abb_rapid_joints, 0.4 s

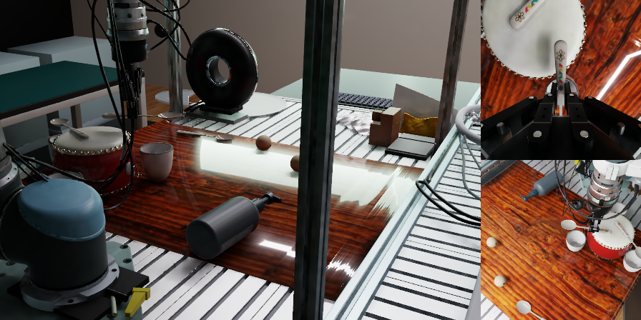R joints 11 -97 101 -93 -90 -105, 400 193 158, 0 0 -100, 89 46 0, 12. Camera -516 -587 507, 81 45 -37, 49 -87 0
MoveAbsJ [11.4,-97.1,101.0,-93.1,-89.7,-104.9], vmax, fine, tool0;
g_MoveTo 11.7;

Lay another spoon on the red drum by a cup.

MoveAbsJ [15.7,-99.0,103.4,-93.6,-89.7,-110.2], vmax, fine, tool0;
g_MoveTo 0.2;
